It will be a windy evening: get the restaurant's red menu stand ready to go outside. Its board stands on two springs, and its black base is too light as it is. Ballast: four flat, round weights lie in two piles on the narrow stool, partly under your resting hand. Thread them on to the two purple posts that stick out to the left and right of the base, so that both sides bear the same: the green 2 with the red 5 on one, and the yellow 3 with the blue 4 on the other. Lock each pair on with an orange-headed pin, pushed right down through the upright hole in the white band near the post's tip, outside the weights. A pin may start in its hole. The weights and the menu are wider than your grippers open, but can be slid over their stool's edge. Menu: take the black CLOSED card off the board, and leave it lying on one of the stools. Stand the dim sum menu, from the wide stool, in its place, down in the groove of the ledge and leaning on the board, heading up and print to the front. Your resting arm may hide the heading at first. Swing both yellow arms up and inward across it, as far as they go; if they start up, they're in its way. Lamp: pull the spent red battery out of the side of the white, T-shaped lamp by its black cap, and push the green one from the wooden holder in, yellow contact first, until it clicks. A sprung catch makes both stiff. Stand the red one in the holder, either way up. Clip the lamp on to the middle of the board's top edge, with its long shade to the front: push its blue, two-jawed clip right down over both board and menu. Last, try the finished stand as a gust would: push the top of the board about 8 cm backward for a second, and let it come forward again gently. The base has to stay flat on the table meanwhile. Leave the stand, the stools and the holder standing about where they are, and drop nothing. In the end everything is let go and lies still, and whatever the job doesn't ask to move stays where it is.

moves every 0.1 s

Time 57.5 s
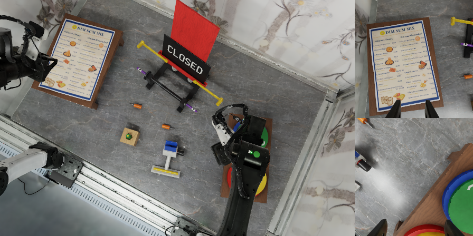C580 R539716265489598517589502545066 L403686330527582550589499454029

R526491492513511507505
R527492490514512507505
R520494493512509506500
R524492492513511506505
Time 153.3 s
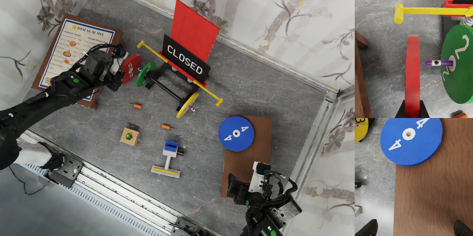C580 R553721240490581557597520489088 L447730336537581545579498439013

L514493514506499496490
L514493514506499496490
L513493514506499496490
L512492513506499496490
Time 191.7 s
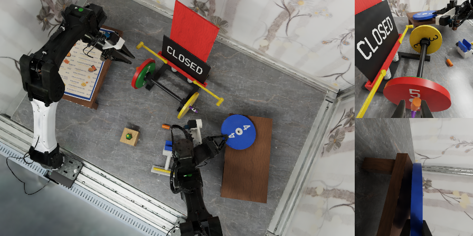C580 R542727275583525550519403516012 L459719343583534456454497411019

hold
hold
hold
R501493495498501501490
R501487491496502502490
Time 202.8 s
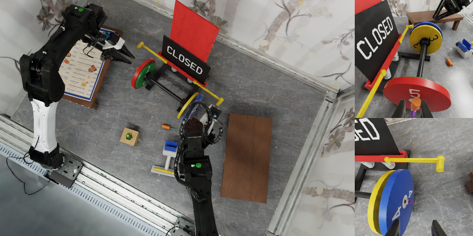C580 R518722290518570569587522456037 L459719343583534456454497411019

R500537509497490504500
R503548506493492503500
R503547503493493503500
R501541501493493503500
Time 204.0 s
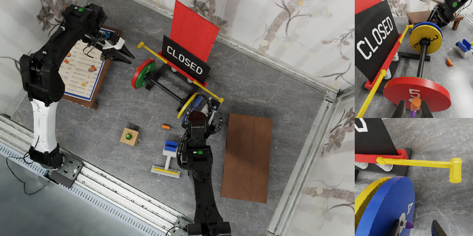C580 R519733299515571569589522459037 L459719343583534456454497411019

R487517497495496503500
R486518497494496503500
R484518498494496504500
R482518499494495505500
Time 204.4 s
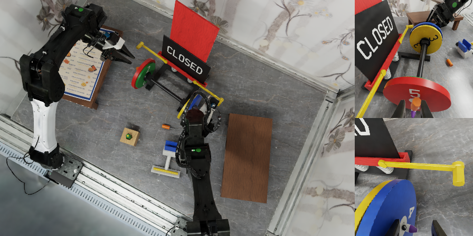C580 R519732301517570569588521458037 L459719343583534456454497411019

R483519496494495505500
R485519494494494505500
R486519493494494505500
R486519493494494505500
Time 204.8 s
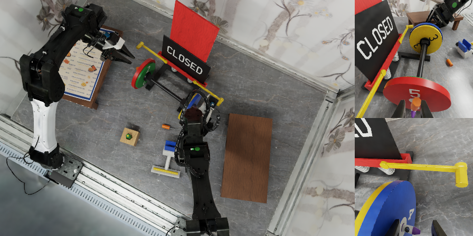C580 R518732301517570569588521457037 L459719343583534456454497411019

R486519493494494505500
R486519493494494505500
R487518493495494504500
R488515493495494504500
R490511494496495503500
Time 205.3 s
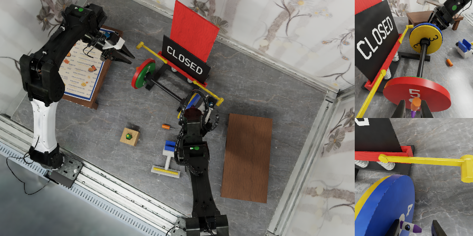C580 R517735301515572568588521458037 L459719343583534456454497411019

R492509495497496503500
R494507496498497502500
R496504498
R498501500
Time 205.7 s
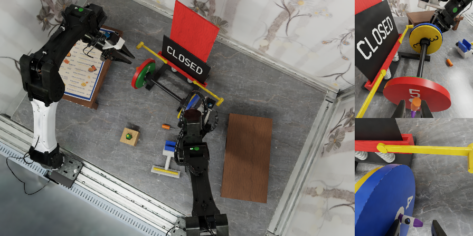C580 R515737299511575566589522460037 L459719343583534456454497411019

hold
R499499501
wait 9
R499499501
hold
hold
R506499487498501500500
R512499474494502500500
R514498472494503499500
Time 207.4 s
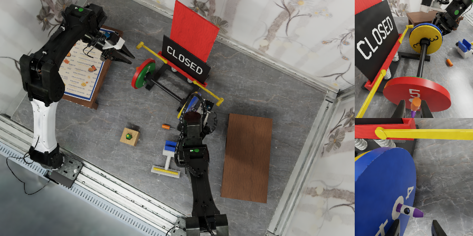C580 R513740295506577563590523463037 L459719343583534456454497411019

R510474467496502496500
R504457462498500493500
R498456462495496490500
R495465466491492487500
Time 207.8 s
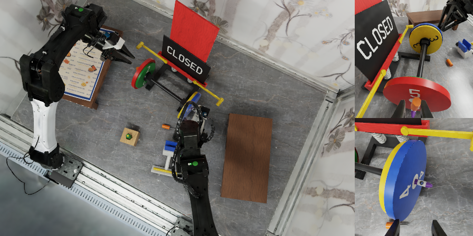C580 R508728288501576565593523471037 L459719343583534456454497411019

R499485473486490485500
R503494478484489483500
R504497482484488483500
R504499485483487482500
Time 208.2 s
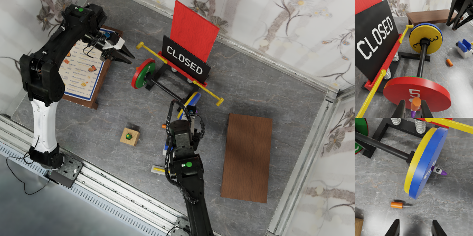C580 R502724284498583556599511487037 L459719343583534456454497411019

R504503487483486482500
R505504487482486482500
R506504488483485482500
R507503489483485482500
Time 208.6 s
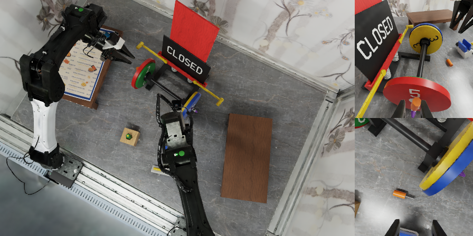C580 R497726284497590544600500507037 L459719343583534456454497411019

R508504489484484482500
R508504488484484482500
R509504488484483482500
R509503489484483482500
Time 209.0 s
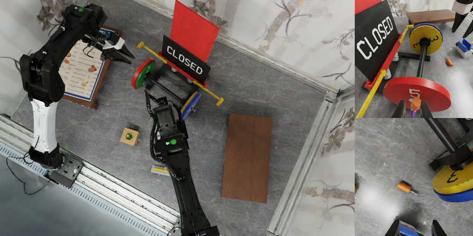C580 R493727284499595532596492528037 L459719343583534456454497411019

R511503489484483482500
R512503488484483482500
R514503487484482482500
R515503487484482482500
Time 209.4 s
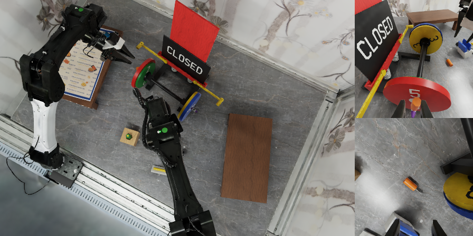C580 R489729284501598521586488549037 L459719343583534456454497411019

R516503488484481481500
R517503488484481481500
R518503489484481481500
R520503489484481481500
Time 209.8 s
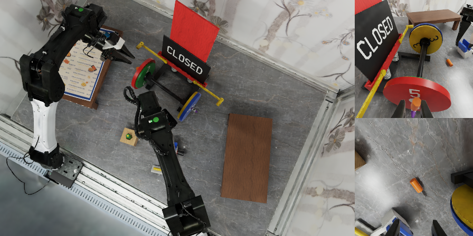C580 R485732285505599511572488568037 L459719343583534456454497411019

R522503489484481480500
R523503489483480480500
R523504490483480480500
R524503490483479480500
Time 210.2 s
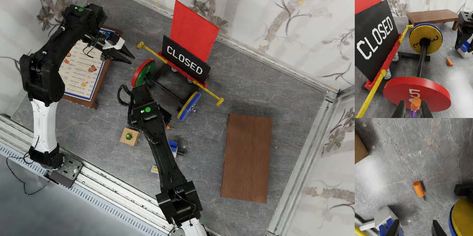C580 R483735287511599504557491582037 L459719343583534456454497411019

R524504491484480480500
R523504492485480480500
R522507495486482481500
R522509496488484482500
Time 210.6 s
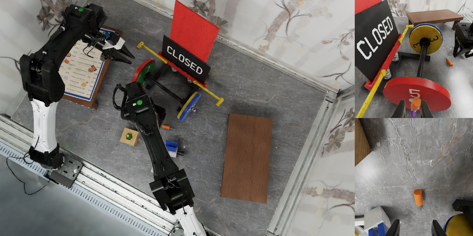C580 R481740289520598497536496593037 L459719343583534456454497411019

R523507495489488484500
R525505493491493485500
R526502493493496487500
R527501493494498487500
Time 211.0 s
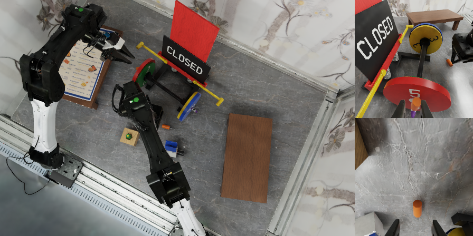C580 R480745290523597494527499596037 L459719343583534456454497411019

R526501494495499487500
R526502494495500488500
R525502495496500488500
R524501497497500488500
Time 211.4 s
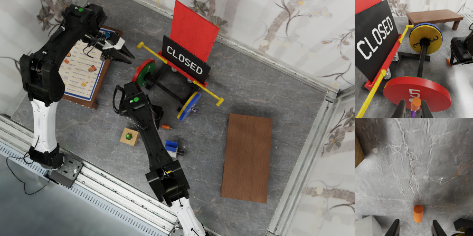C580 R480747290525597493526501597037 L459719343583534456454497411019

R524500497497500489500
R525499496497500488500
R525496495497500489500
R525494494497500489500
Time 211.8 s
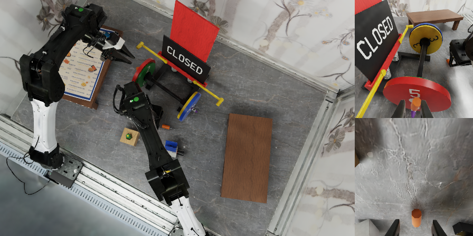C580 R480749290525597493525500597037 L459719343583534456454497411019

R525494494496501489500
R525494493496501488500
R524494493496501489500
R520494493497501491500
